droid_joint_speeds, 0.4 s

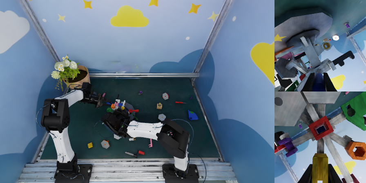R joints 65 107 71 -6 59 -110, 324 38 178, 94 -3 -34, 21 84 50, 22. L joints -3 118 82 -42 60 -75, 404 142 113, 7 -87 -49, 88 -17 43, 17. Camera -122 -54 889, 63 0 -77, 0 -100 0

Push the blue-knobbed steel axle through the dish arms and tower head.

[0.00, 0.00, -0.01, 0.01, 0.00, -0.02, 1.00, -0.10, -0.06, -0.11, 0.22, -0.03, -0.18, 1.00]
